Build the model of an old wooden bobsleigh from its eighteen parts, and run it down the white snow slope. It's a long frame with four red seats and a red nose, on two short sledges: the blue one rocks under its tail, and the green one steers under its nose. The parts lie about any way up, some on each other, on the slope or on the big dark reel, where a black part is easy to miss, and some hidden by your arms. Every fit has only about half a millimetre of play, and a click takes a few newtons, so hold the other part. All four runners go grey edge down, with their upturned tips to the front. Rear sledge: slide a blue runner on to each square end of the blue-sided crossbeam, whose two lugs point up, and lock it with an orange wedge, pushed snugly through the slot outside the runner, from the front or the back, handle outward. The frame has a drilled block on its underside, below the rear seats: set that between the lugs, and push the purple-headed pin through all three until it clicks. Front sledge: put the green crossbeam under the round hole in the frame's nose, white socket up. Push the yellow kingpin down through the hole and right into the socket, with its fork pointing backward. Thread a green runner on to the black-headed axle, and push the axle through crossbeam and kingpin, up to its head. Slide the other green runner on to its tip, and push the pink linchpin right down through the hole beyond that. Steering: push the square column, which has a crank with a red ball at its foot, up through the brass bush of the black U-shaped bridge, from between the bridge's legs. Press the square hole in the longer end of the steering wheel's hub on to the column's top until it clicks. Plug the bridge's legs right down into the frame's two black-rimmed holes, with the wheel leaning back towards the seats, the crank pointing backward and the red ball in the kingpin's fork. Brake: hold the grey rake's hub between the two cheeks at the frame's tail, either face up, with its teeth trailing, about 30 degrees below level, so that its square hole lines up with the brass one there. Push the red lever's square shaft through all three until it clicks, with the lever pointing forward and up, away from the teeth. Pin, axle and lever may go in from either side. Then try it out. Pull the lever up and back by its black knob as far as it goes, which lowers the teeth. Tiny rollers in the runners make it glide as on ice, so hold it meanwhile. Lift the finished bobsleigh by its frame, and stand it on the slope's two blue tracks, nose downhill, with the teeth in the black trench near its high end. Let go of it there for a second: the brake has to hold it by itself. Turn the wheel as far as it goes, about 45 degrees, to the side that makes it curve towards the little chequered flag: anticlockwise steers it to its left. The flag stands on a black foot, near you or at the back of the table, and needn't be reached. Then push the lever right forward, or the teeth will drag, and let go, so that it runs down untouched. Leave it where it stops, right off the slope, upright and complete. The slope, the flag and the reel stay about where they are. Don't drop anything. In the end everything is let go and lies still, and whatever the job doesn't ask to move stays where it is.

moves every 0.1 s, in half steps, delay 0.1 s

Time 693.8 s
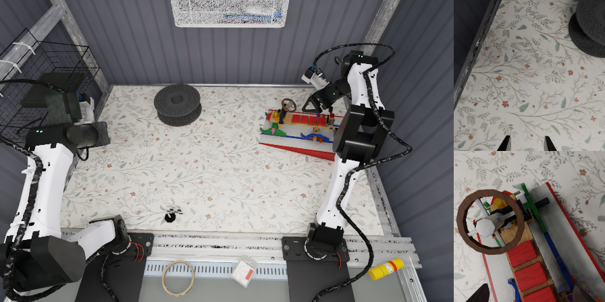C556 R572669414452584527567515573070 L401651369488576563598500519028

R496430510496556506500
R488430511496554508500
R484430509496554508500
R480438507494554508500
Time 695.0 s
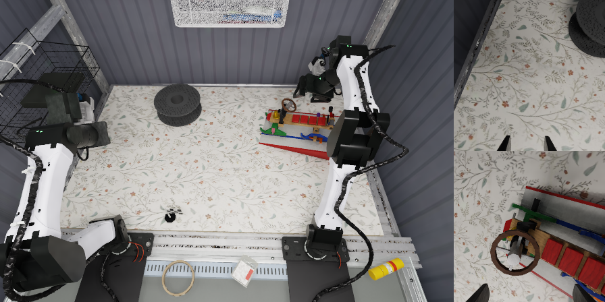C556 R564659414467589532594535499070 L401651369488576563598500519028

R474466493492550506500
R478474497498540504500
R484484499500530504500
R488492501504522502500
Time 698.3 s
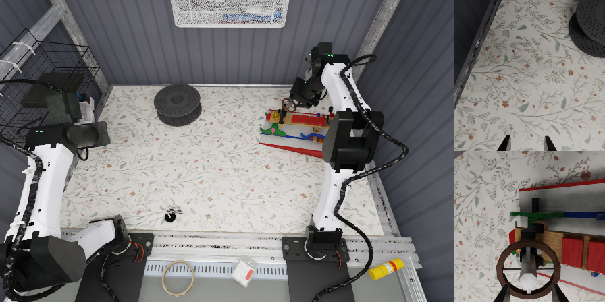C556 R558666415474590535588537470035 L401651369488576563598500519028

R494504508
R494506508
R496510508
R498508506
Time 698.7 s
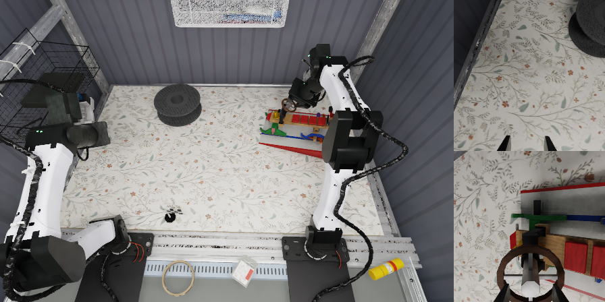C556 R557667416474589536588538471035 L401651369488576563598500519028

R498508506
R498508506
R498508504
R498506504
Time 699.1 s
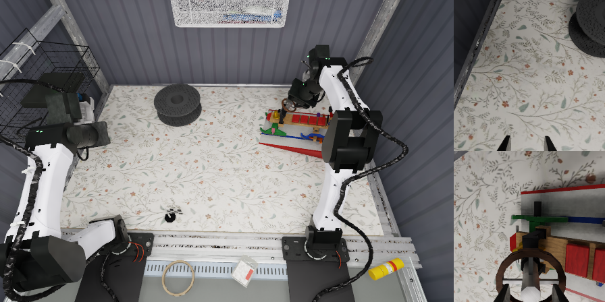C556 R557668416474589537588538471035 L401651369488576563598500519028

R498504504
R500504504
R500504502
R500504502
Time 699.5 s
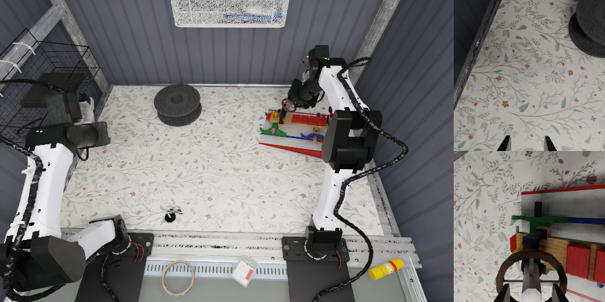C556 R556668416474589537588538472035 L401651369488576563598500519028

R500504500
R500504500
R500504500
R500504500
R500504500
R500504500
R500504500
R500504500498500500465
R500504500498500500465
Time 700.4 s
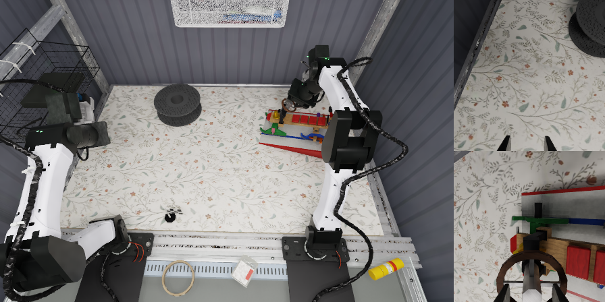C556 R556668417474589537588538472025 L401651369488576563598500519028

R500504500498500500487
R500504500498500500487
R500504500498500500487
hold
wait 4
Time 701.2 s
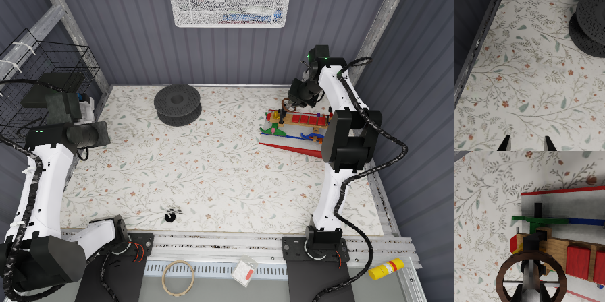C556 R557668417474589537588538472014 L401651369488576563598500519028

hold
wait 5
R502502500504488498490
R506502500510476496490
R506502500514462493490
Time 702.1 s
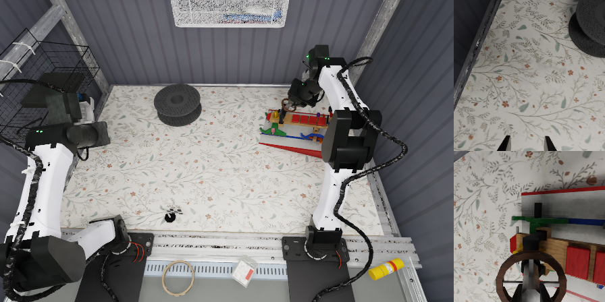C556 R556668417474589537589537473014 L401651369488576563598500519028

R504502500518454493490
R502504498520450493490
R502504498520450493490
R502502498520448491490
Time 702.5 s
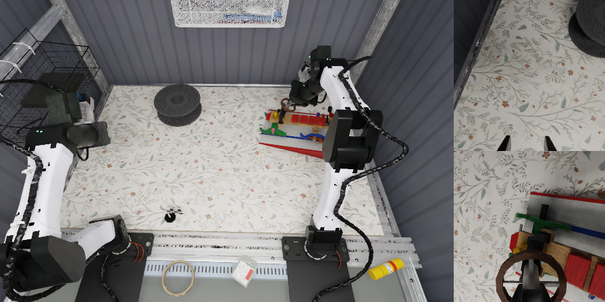C556 R556668417469587537593537491014 L401651369488576563598500519028

R506502496520448491490
R506502496522448491490
R506502496522446491490
R506502496522446491490
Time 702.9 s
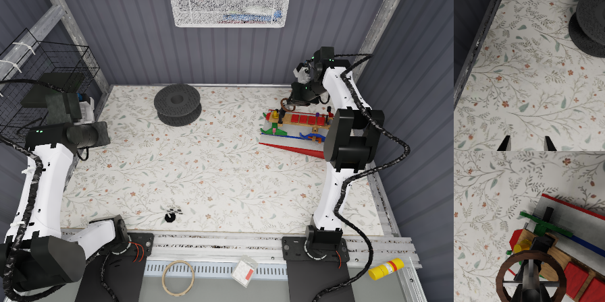C556 R556668417462585537592534518014 L401651369488576563598500519028

R506502496520446491490
R506502496520446489490
R506502494520448489490
R506502494520448489490
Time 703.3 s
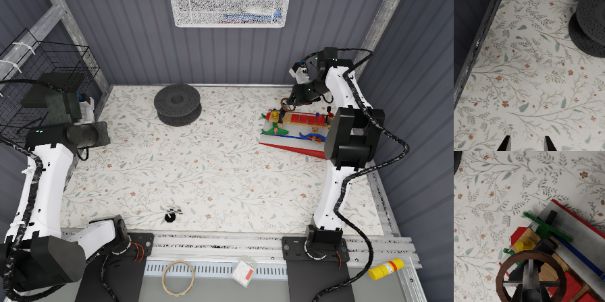C556 R556668417456583535587529539014 L401651369488576563598500519028

R506502492520448491490
R506502492514460493490
R506502492510474496490
R504502492504490496490
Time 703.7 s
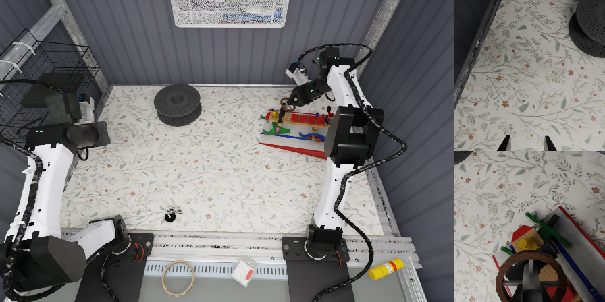C556 R555668418451581532577522560014 L401651369488576563598500519028

R502502492500502498490
R504502492
R508502492
R510502492
